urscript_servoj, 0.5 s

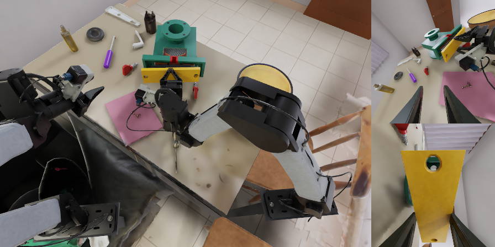R joints 55 136 68 65 56 -87, 414 41 98, 100 -1 -3, 3 -1 100, 60. L joints 12 74 28 19 47 46, 345 257 162, 74 -60 -31, -67 -62 -40, 39. Camera -26 46 605, 46 -7 -89, -8 -100 4
servoj([0.9625, 2.3795, 1.1868, 1.1378, 0.9765, -1.5161]) # right
rq_move(89) # right
servoj([0.2048, 1.2911, 0.4847, 0.3262, 0.8265, 0.8029]) # left
rq_move(146) # left

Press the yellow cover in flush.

servoj([0.9278, 2.3723, 1.1862, 1.1176, 0.9750, -1.5119]) # right
rq_move(201) # right
rq_move(145) # left
